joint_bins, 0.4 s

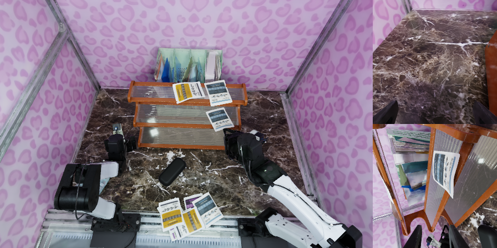R joints 35 58 46 -15 12 97, 306 -139 248, 83 32 -45, -42 -15 -90, 34. L joints -1 89 24 34 -15 -3, 372 345 62, 81 25 -53, 24 -97 -9, 90. Camera -97 1 973, 52 2 -85, 4 -100 -1

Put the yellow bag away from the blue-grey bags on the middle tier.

128 130 129 128 129 127 98 128 128 128 128 128 128 255
